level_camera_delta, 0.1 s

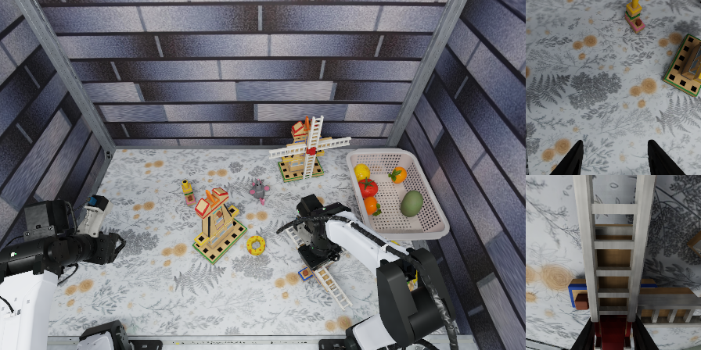R 153 818 342, 1 100 -2, 87 0 50, 30. L -383 668 336, 10 82 56, 98 0 -18, 57. Camera 874, 0 77 64, 100 0 0

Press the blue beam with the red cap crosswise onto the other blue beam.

R500495501502499500470 L500500500500500500499
